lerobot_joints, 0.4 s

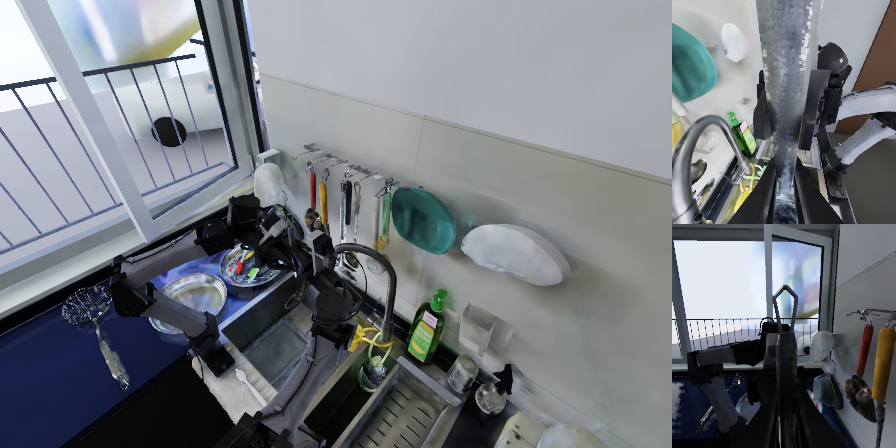R joints 14 65 59 50 -67 41, 213 -12 501, 4 96 28, 100 -4 0, 18. L joints -23 63 76 -26 58 11, 213 -11 440, 15 -98 -14, -99 -15 1, 17. Camera -95 -428 984, 57 52 -63, 67 -74 -1
{"right_j1.pos": 14.3, "right_j2.pos": 65.0, "right_j3.pos": 59.2, "right_j4.pos": 50.2, "right_j5.pos": -67.3, "right_j6.pos": 41.4, "right_grip.pos": 20, "left_j1.pos": -22.6, "left_j2.pos": 63.4, "left_j3.pos": 76.0, "left_j4.pos": -26.4, "left_j5.pos": 58.5, "left_j6.pos": 11.3, "left_grip.pos": 19}

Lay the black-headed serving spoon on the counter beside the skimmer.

{"right_j1.pos": 14.3, "right_j2.pos": 65.0, "right_j3.pos": 59.3, "right_j4.pos": 50.2, "right_j5.pos": -67.3, "right_j6.pos": 41.4, "right_grip.pos": 54, "left_j1.pos": -22.5, "left_j2.pos": 63.3, "left_j3.pos": 75.9, "left_j4.pos": -26.6, "left_j5.pos": 58.6, "left_j6.pos": 11.4, "left_grip.pos": 0}
